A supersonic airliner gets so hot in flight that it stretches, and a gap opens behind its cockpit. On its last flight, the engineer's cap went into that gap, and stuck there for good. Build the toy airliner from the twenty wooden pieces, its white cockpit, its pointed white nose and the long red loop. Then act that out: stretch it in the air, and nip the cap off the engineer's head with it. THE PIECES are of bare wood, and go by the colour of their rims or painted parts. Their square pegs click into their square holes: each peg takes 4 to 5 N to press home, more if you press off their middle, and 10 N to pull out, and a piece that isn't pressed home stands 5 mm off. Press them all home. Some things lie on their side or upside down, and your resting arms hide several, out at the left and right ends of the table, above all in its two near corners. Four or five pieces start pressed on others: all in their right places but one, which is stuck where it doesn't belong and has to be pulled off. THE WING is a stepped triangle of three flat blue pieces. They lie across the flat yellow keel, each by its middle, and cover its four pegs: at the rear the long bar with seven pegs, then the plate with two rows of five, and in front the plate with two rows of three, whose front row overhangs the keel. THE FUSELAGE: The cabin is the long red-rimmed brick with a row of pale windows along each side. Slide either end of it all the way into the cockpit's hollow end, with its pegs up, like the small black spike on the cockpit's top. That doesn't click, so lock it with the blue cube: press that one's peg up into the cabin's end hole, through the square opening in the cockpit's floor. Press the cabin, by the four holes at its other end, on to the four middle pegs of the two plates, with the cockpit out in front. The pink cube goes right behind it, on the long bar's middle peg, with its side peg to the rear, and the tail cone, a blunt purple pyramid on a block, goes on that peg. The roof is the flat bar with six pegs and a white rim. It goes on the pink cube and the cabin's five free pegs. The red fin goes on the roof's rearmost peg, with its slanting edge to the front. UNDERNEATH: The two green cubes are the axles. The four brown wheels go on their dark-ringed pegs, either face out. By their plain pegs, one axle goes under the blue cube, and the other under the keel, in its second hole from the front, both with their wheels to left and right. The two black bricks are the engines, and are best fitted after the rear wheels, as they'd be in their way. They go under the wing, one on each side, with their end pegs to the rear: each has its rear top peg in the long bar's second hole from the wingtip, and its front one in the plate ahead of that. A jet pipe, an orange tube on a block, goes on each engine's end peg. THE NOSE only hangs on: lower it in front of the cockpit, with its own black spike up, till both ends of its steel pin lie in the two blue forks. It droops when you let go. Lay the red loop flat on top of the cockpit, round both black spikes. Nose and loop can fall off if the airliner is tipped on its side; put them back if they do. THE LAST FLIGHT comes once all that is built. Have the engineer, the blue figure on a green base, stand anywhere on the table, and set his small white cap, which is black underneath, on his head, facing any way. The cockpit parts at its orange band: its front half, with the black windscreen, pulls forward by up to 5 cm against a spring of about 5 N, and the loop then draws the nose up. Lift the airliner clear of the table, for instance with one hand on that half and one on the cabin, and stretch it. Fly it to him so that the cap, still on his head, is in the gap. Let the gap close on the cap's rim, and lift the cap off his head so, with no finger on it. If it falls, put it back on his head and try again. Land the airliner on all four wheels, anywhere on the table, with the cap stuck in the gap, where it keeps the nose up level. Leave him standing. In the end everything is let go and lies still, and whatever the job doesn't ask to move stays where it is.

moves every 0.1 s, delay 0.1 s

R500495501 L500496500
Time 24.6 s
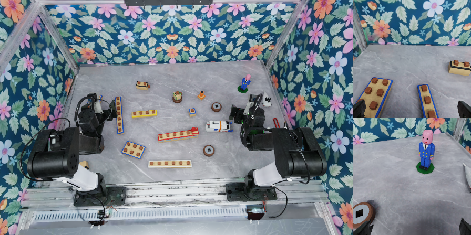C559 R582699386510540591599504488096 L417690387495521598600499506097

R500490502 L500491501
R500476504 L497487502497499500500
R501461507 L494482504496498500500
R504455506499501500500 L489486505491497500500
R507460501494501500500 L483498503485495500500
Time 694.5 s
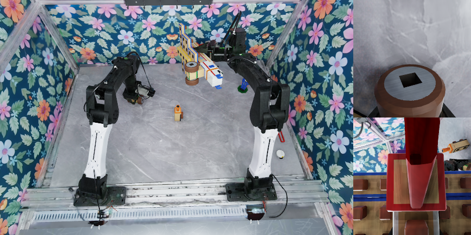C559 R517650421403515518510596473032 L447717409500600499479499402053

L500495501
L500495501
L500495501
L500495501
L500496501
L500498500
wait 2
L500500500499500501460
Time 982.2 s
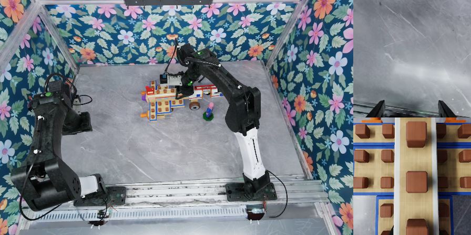C559 R501685391459591501495496600032 L409681343497599514598500520055

R500497500
hold
R499498501
R499497502
R499496502
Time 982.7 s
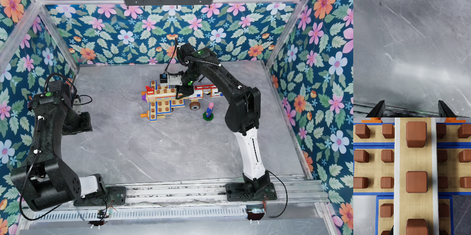C559 R501684391460591501495497600032 L409681343497599514598500520055

R499497502
R500498501
R500498501
R500498501
R498495493501500502490
R495491485501500503490
R496492475501500504490
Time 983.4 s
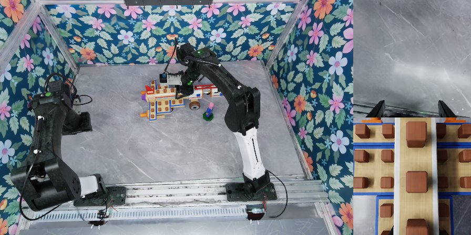C559 R501686390460592500495498600032 L409681343497599514598500520055

R497484468503500505490
R498475464506500507490
R498472464507500508490
R498476464507500509490
R498482463506500508490
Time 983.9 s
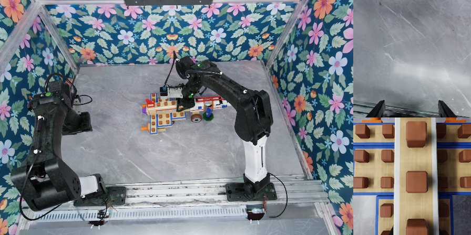C559 R503688375461592497495501600032 L409681343497599514598500520055

R498487467504500508490
R497488471504501507490
R495494482504501508490
R493500489504501509490
R493505495503500510490
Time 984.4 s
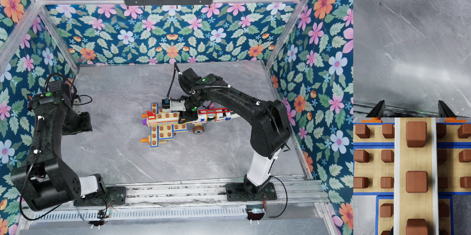C559 R504689360459591497495501600032 L409681343497599514598500520055

R492506499503500510490
R491500500503499510490
R492495503503499509490
R492492504504499509490
R494493504503499508490
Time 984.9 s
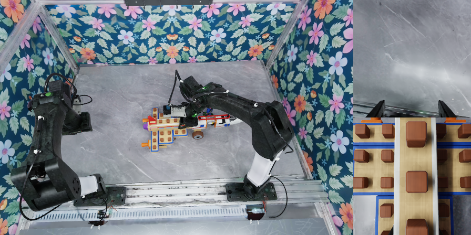C559 R504695358457590497495501600032 L409681343497599514598500520055

R496496503502499507490
R498497503501499506490
R497497502502499506490
R496498501502499506490
R496497501501499506490
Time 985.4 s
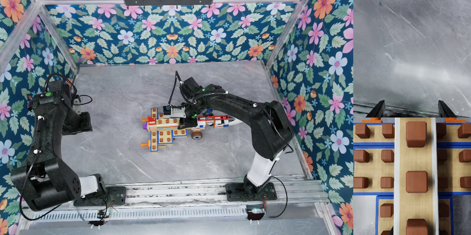C559 R504697359455589498495500600032 L409681343497599514598500520055

R496494502501499506490
R496492503502499506490
R496492503502499506490
R496492502502499506490
R496492502501499506490
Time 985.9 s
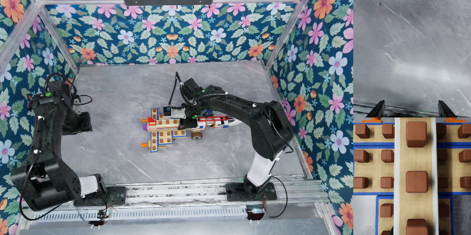C559 R504698358455589498495500600032 L409681343497599514598500520055

R497492502501499505490
R497492502501499505490
R497492502501499505490
R497492501502499507490
R497492500502498509490
R496496499502498509490
R496496501502498509490
R495494503503499508490
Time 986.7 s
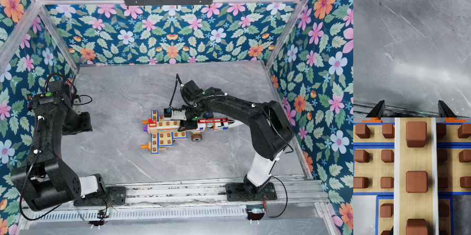C559 R504700357454589496495501600032 L409681343497599514598500520055

R496494504503499507490
R498496503502499506490
R500498503502499505490
R502501503502500503490
R503503502501500502490
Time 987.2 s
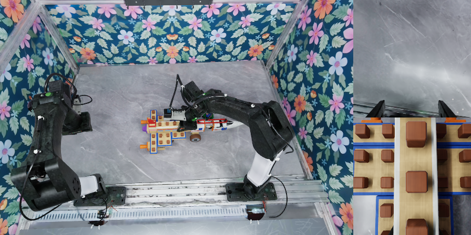C559 R503701358452587497495500600032 L409681343497599514598500520055

R503503502
R503503503
R503503503
R503503503
R503503503
R503503503
R503503502
R502503502
R502504502
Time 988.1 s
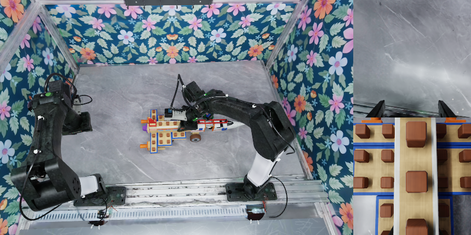C559 R503700358450587497495500600032 L409681343497599514598500520055

R501504502
R501504502
R501504502
R500504502
R500504502501500500530
R500504502501500500530
R500503501501500499525
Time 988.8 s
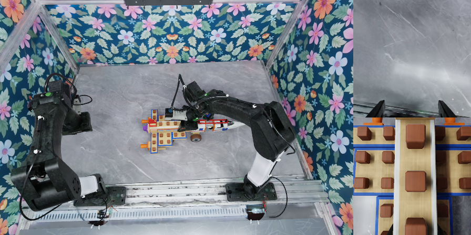C559 R503700359448586499495499600048 L409681343497599514598500520055

R505507496498500496500
R508509492497500495500
R509510491496500494500
R509510491496500494500
R510511490496500493500
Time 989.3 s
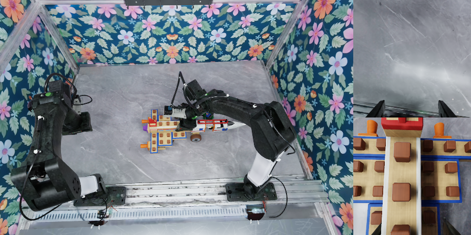C559 R501699361445583501495495600061 L409681343497599514598500520055

R510511490496500493500
R510511490495500493500
R510511490495500493500
R510511490495500493500
R510511490496500493500
R510511490496500493500
R511499493497500495500
R512488495499500496500
R517479495499500496500
R519473495499500496500
R525469493497501495500
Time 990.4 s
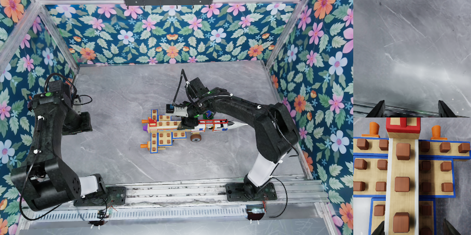C559 R503694361444583503495493600061 L409681343497599514598500520055

R531468492496503494500
R539473493494510492500
R544479491491515490500
R548495485487520487500
R551507483484524486500
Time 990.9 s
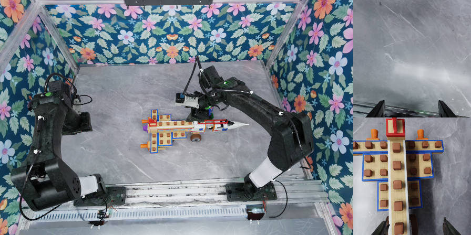C559 R513679363444583509504492600061 L409681343497599514598500520055

R551512483483526486500
R552514482483528486500
R551513482484529487500
R550512481485529487500
R549511480485529488500
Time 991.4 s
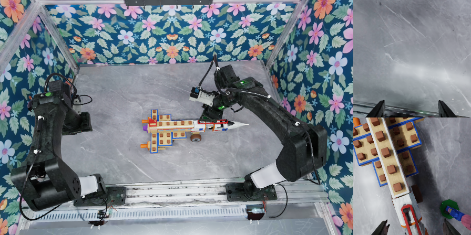C559 R529677362454587516533500594061 L409681343497599514598500520055

R548511479485529488500
R548512477485529489500
R548512476486530489500
R548513477486530489500
R547513479486530490500
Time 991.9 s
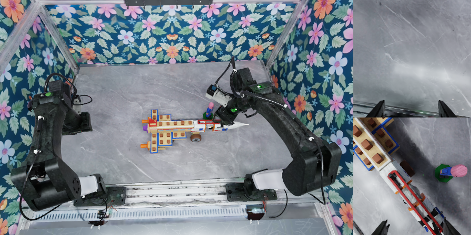C559 R544676359464591523562505578061 L409681343497599514598500520055

R548515483486530490500
R548516484485529490500
R548515484485529491500
R548515483486529491500
R547514481486529491500
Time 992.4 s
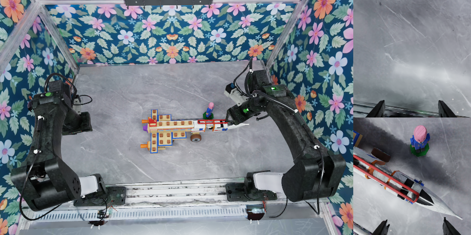C559 R560677359477594526586506551061 L409681343497599514598500520055

R546513479486528492500
R545512477486528492500
R544512476486528493500
R530511477487520494500
R527511476487519494500
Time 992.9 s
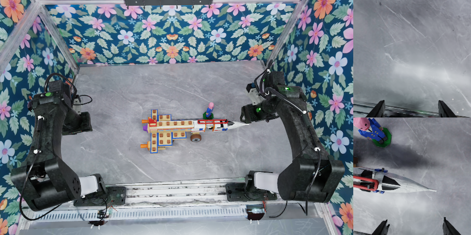C559 R576678357490596527598505520061 L409681343497599514598500520055

R525511475487518494500
R526511475488518495500
R521510477488514495500
R517510477488512496500
R515510478489511496500
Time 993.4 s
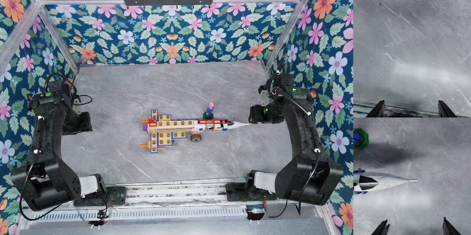C559 R584678355496597525600504502061 L409681343497599514598500520055

R516509478489512496500
R515509478489511496500
R513509478489510496500
R511511481488508497500
R510513484488507498500
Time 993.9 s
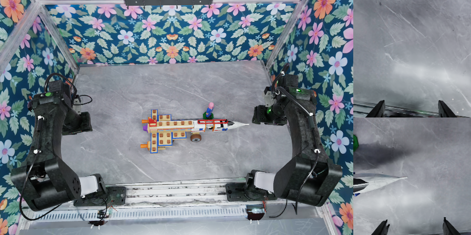C559 R588679354499597524600503492061 L409681343497599514598500520055

R508514485488506498500
R507513485488505498500
R505512485489504498500
R505511485489503497500
R505511485489503497500
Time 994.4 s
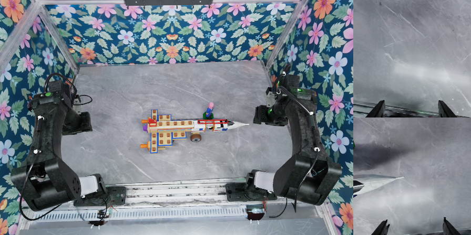C559 R589679354499597522599503489061 L409681343497599514598500520055

R505511485489503497500
R504511485489503498500
R504511485489503498500
R503509487491503498500
R503507488492502498500
R503507488492502498500
R502507488492502498500
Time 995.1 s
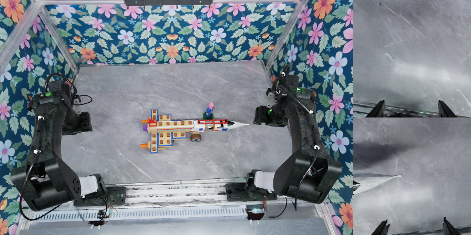C559 R590680353500598520599502487061 L409681343497599514598500520055

R502507488492502498500
R502507488492501498500
R502507488493501499500
R502507488493501499500
R502507489493501499500
R502507489493501498500
R502507489493501498500
R502507489493501498500
R502507489493501499500
R502507489493501499500
R501506490493501499500
R501505491494501499500
